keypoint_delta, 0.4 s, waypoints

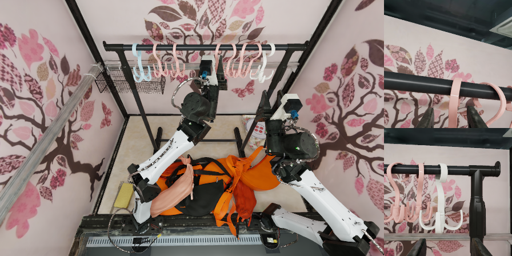R 265 329 411, 1 -48 88, 100 -1 -2, 43. L 74 255 493, 15 -57 81, 95 -14 -27, 36. Camera 906, 0 78 63, 100 0 0

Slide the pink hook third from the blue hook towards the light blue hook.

R500500500504500500495500500 L506499522488507505517502497
